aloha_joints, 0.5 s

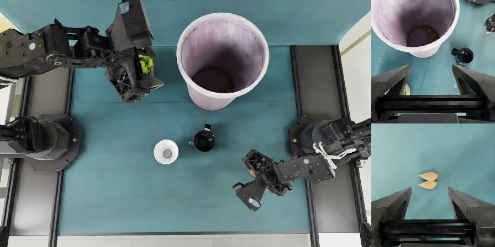R joints 25 -7 47 1 50 -19, -106 -242 51, 0 0 -100, 72 69 0, 53. L joints 15 -12 -3 0 64 0, 111 64 375, 18 -64 -74, -96 -27 0, 63. Camera -117 5 848, 22 -1 -98, 0 -100 1
[0.261, -0.212, -0.059, 0.004, 1.109, -0.006, 0.98, 0.441, -0.124, 0.816, 0.017, 0.879, -0.336, 0.82]

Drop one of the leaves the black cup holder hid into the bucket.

[0.261, -0.212, -0.059, 0.004, 1.109, -0.005, 1.00, 0.462, -0.008, 0.857, 0.010, 0.718, -0.301, 0.84]
